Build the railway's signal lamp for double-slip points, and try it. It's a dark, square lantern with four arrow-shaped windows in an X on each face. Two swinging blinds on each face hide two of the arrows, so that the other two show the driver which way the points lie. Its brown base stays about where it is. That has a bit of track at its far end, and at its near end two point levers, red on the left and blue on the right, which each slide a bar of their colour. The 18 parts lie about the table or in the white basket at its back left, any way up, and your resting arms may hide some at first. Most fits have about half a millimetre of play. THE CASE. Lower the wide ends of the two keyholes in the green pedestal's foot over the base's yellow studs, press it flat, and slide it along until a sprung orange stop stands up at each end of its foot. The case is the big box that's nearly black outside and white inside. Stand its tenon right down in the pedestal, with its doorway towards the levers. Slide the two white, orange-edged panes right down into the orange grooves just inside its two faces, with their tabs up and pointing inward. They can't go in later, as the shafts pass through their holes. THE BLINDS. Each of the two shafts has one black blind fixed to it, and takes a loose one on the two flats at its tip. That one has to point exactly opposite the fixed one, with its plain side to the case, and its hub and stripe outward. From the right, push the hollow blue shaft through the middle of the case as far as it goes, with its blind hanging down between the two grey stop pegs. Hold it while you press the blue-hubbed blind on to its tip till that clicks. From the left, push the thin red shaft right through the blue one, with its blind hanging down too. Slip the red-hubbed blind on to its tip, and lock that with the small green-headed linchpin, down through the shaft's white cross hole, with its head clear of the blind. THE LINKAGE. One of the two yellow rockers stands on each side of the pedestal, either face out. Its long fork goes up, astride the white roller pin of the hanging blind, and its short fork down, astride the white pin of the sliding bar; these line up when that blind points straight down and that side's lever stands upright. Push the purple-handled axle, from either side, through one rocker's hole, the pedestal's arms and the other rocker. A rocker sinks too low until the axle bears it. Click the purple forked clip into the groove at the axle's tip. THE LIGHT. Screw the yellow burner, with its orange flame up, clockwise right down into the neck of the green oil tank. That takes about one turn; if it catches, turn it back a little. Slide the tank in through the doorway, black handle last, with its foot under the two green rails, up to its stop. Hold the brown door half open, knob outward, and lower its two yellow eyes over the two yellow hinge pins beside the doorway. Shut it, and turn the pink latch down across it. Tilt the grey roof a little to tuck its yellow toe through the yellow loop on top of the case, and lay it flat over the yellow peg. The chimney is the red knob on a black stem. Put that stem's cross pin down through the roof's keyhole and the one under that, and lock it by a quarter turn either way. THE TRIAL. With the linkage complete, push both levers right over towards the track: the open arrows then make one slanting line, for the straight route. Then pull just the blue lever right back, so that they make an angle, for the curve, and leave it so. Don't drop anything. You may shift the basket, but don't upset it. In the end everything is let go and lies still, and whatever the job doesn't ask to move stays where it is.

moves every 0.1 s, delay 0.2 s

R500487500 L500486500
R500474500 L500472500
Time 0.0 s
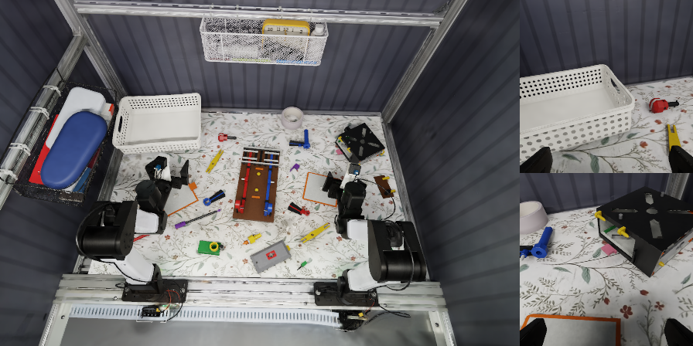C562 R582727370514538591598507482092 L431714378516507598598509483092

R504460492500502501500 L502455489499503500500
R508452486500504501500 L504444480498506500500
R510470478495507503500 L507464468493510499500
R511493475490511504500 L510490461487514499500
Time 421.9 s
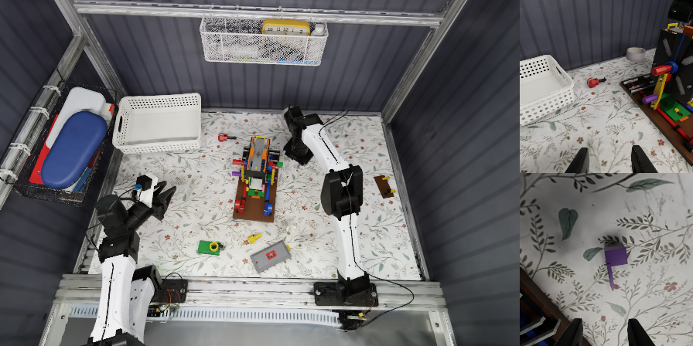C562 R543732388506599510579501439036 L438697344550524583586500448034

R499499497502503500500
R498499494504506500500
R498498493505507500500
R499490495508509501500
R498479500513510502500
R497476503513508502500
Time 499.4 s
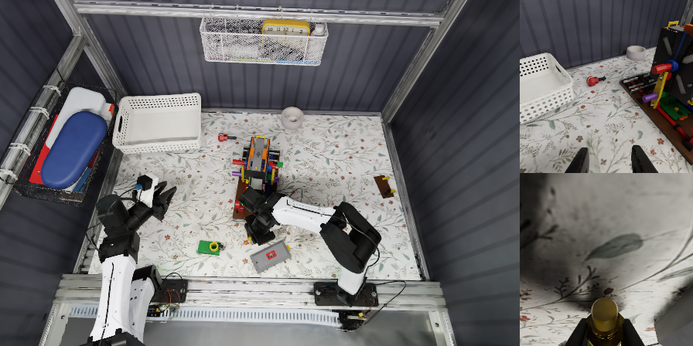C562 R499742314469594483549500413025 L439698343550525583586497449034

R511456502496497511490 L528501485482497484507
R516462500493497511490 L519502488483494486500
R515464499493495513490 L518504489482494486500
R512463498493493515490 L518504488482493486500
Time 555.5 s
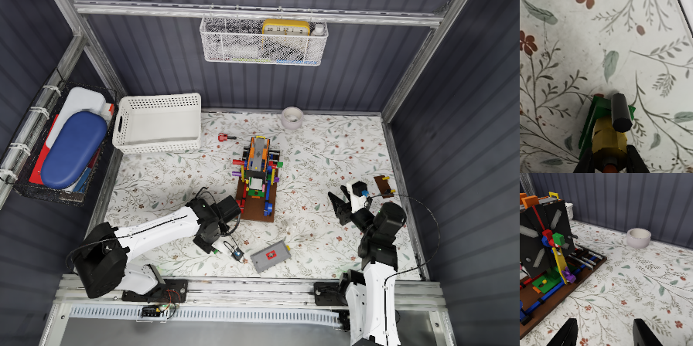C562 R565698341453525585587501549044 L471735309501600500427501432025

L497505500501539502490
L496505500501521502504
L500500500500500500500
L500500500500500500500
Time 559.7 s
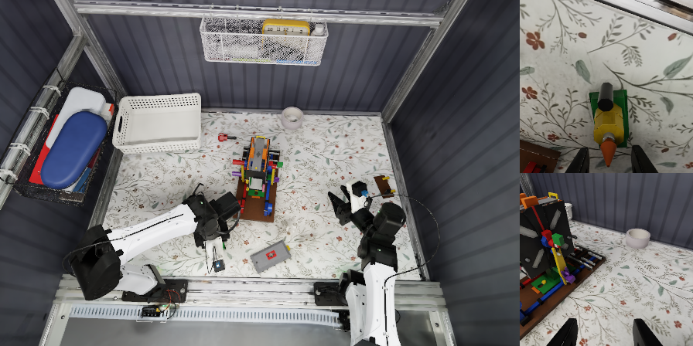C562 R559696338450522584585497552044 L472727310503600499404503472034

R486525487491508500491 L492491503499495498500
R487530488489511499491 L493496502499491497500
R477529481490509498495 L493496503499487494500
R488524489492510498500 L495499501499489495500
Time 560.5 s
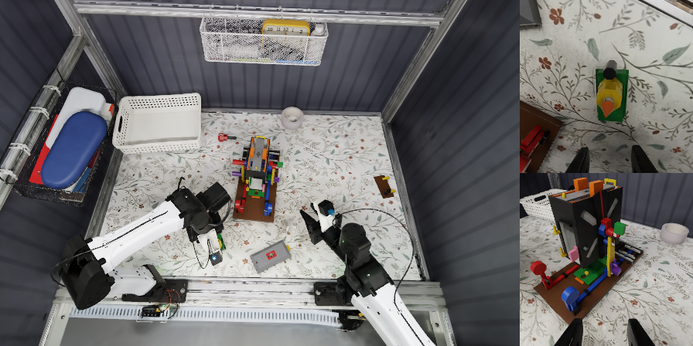C562 R537703324446530579582500557036 L468721313511599502410511457034

R497518498497517497500 L499501502498488493500
R494513498499517499500 L499501503498487492500
R480514488499512500500 L497501504498484491500
R488508494500512501500 L498502503499488493500
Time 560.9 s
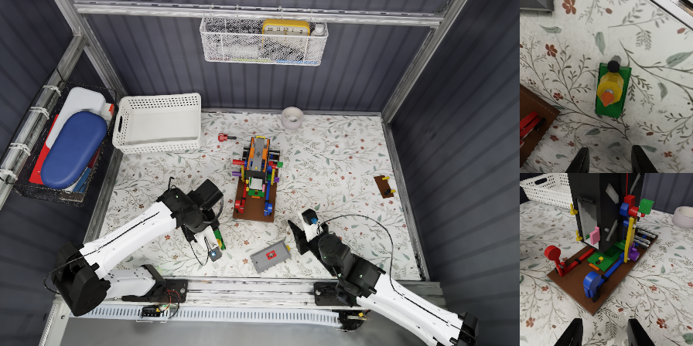C562 R531709319451537579585499553036 L466720314515599503416515448034

R489502496501514504500 L500501504499488492500
R483497494501513506500 L499502505498487492500
R472495487501511507500 L497501506498484490500
R480494492501509507500 L500501504499488492500
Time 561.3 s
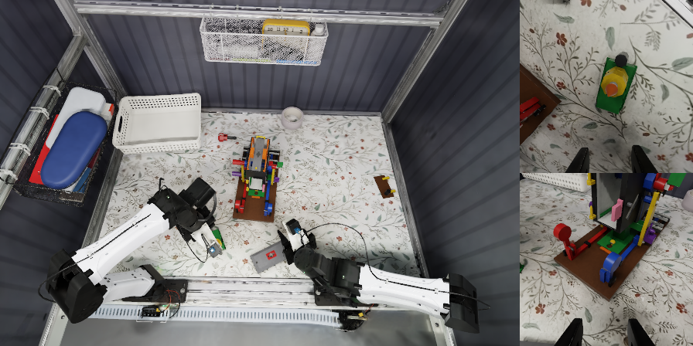C562 R524716314456542579586496550036 L465719315521598506424520438034

R482495493501510507500 L501501504499488492500
R479495491501510508500 L501501505499487491500
R469500485500509505500 L498501507499485490500
R478502489500507504500 L500501506499488491500
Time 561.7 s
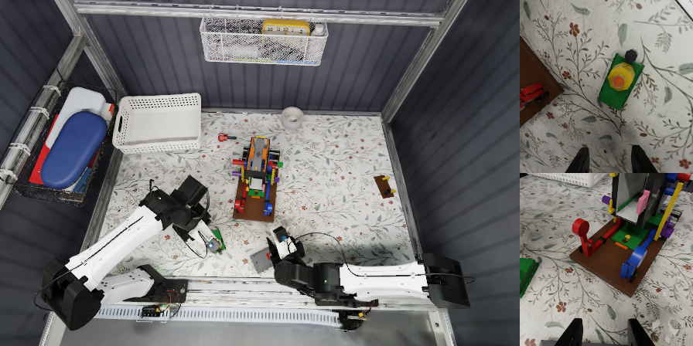C562 R515717309458543580588498548036 L463718316526596509434524429034

R481502489500508504500 L501500506499488491500
R480500488500508504500 L501500507499487490500
R471506482500507501500 L499500508499485489500
R483506488501506500500 L500500507499489491500
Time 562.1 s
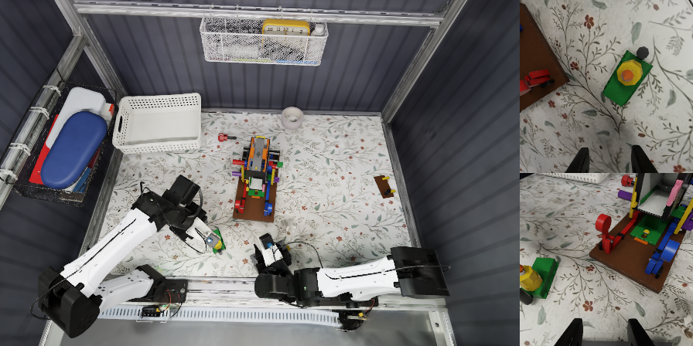C562 R504720304459545579589500546036 L462717318531594512445528422034

R484507489501506499500 L501499507500489490500
R482508488501506499500 L501499508500488489500
R473510483501505498500 L499499509500486488500
R483509488502505497500 L501499508500489490500
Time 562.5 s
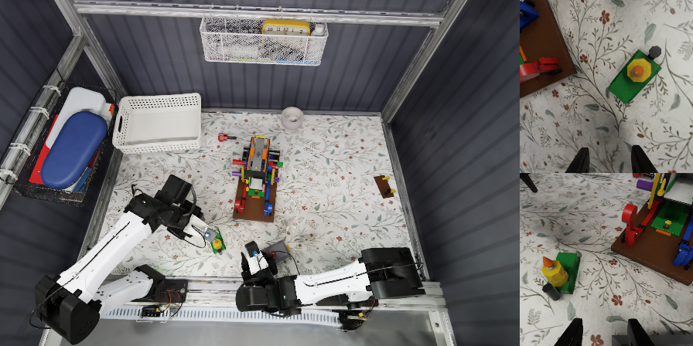C562 R493724297461549578590503544036 L460716319537591517459532415034

R485509490502505497500 L501499509500488489500
R482510490502505497500 L500498510500487488500
R479511489503504497500 L499498510500486488500
R482515497504504496500 L498495512500484486500
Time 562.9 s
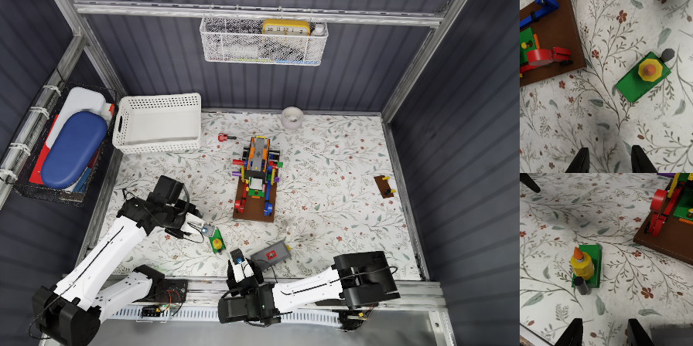C562 R484727292462551577591504542036 L458714321542588522473535410034

R486516506504504496500 L497494513500482484500
R493511509505503497500 L495494515501480482500
R498506508504502498500 L496492516501479480500
R502501506504502498500 L496492517502480479500
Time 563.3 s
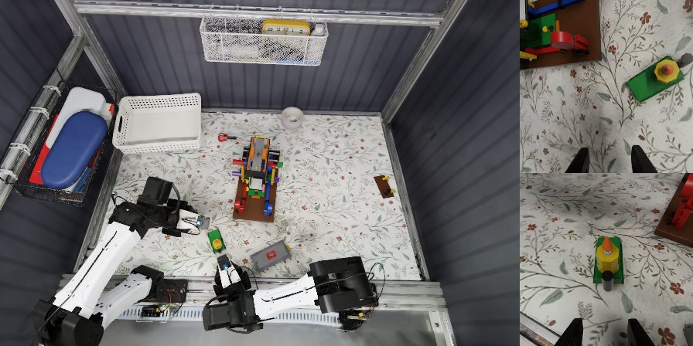C562 R478731291464552578591503541036 L455713323547583530495537407034

R503501505504501498500 L496490518502480479500
R504501505504501497500 L495490518503480479500
R504501505504501497500 L495488518503481479500
R504501504504501497500 L494487519504481478500
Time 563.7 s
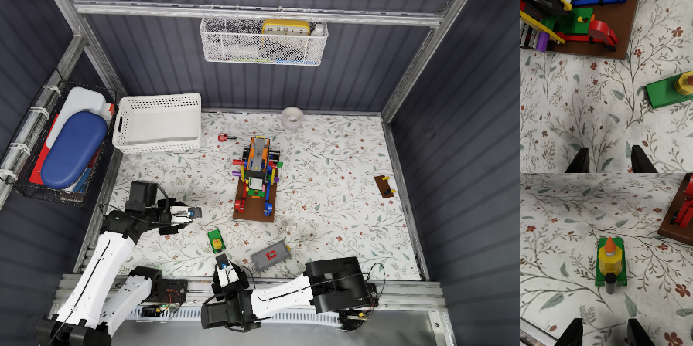C562 R477731292464552578591504541036 L452711326552575540518536409034

R504501504504501497500 L494487520504481478500
R504502503503501498500 L493487520505482477500
R503501502502501498500 L492486520505482477500
R502501501 L491484521506483477500
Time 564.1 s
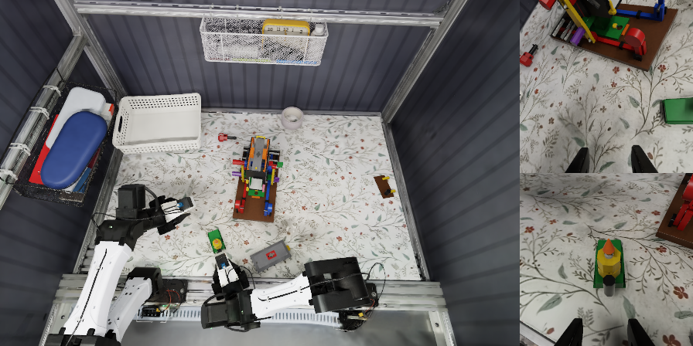C562 R478731292465550579592501540036 L449708330555565552543531415034

R502501501 L490482522507484477500
L489482522507484477500
L488482522508484476500
L488481522508486477500
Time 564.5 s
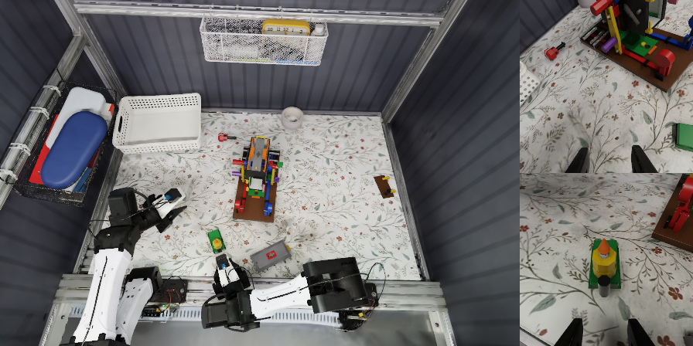C562 R479732293466550580592499540036 L444705335555551566567520428034

L489481520509487479500
L490480519509490483500
L492482516509492486500
L492484514509494489500
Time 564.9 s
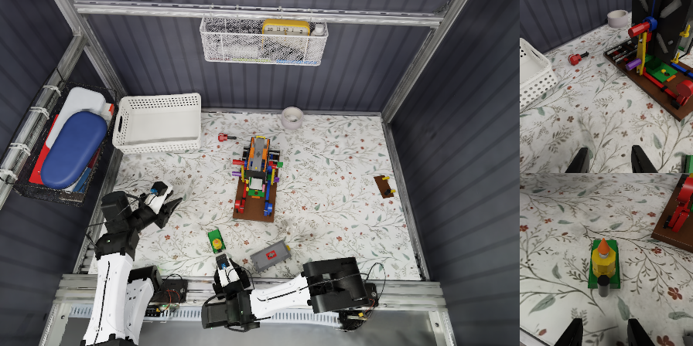C562 R479732293466550580592499540036 L441702339554540574578510439034

L492486513508494490500
L492487511508495491500
L492486511508495491500
L493487510508495493500
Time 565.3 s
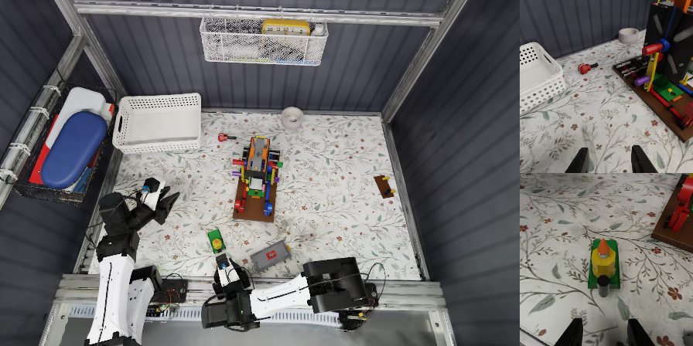C562 R479732293466550580592499540036 L439700342552532579583502445034

L495489508507497495500
L496491506506498498500
L497494505505499499500
L497495504505499500500
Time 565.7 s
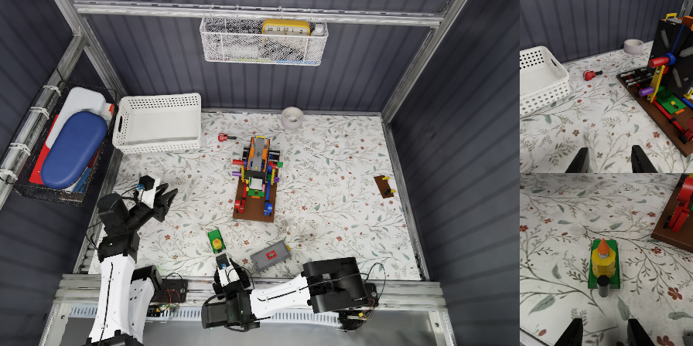C562 R479732293466550580592499539036 L438698343551528581585498447034

L497496504505500500500
L497496504505500500500
L498496504504500501500
L499495503504500501500
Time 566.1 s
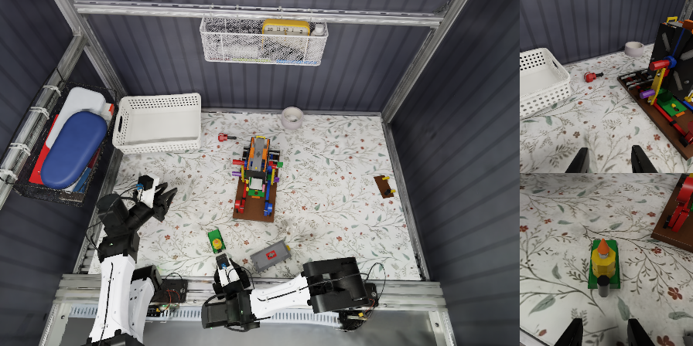C562 R479732293466550580592499539036 L438698343551526582585499448034

L500496502
hold
hold
hold
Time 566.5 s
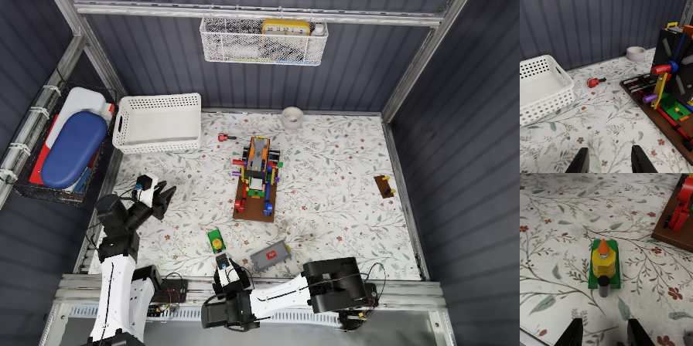C562 R479732293466550580592499539036 L438696344550523583585501448034

L501502500
L500502500
L500502500
hold
hold
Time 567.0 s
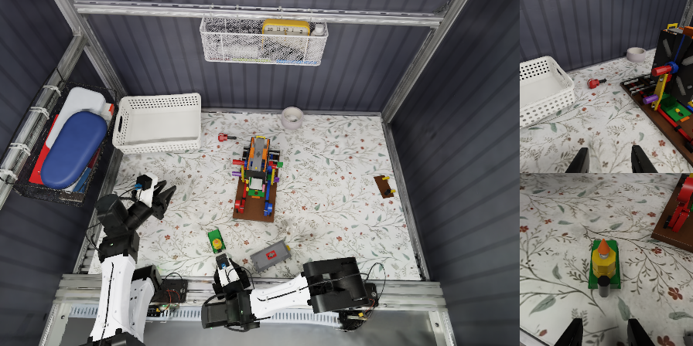C562 R479732293466550580592499539036 L438697344550523583585501448034

hold
R495504507
R491508514
R490509514
R490513512
R491515508499498498500
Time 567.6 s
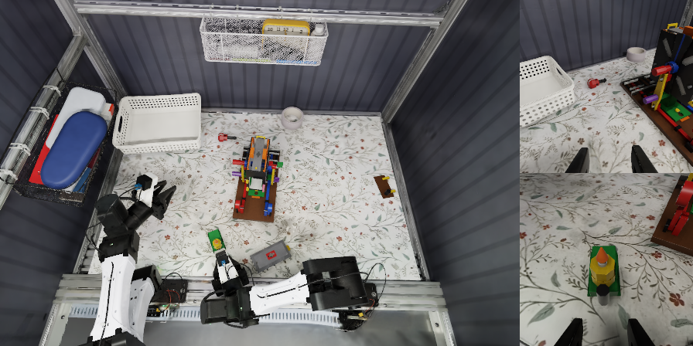C562 R477732297467549581593501537036 L438697344550523583585501448034

R492515507499497498500
R494513504499497498500
R495511504499497498500
R496512503499497497500
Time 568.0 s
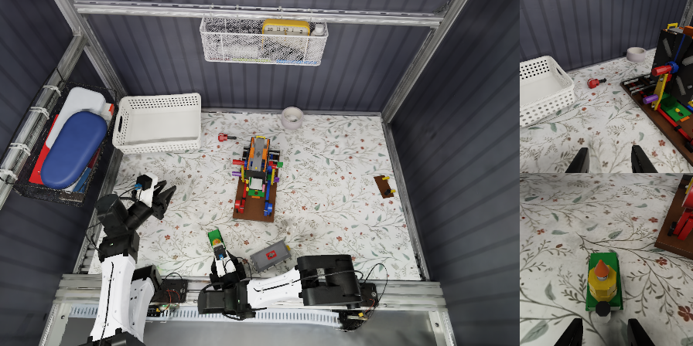C562 R475734300467549581593502537036 L438697344550523583585501448034

R497514505499498497500
R497515505499498497500
R497514505499498497500
R497511503499497497500
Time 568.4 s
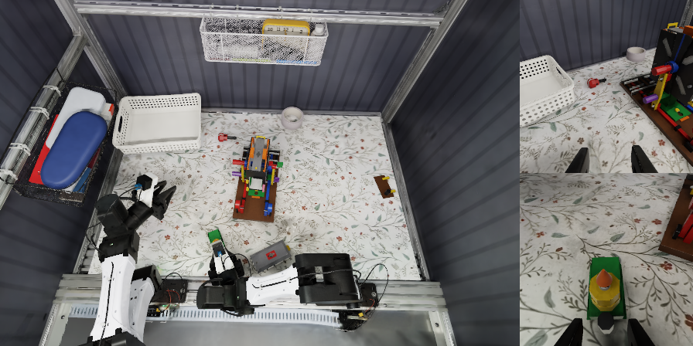C562 R474735302467549581593502537036 L438697344550524583585501448034

R498510500500497497500
R499509498500497498500
R500509498500498498500
R501510498499498497500
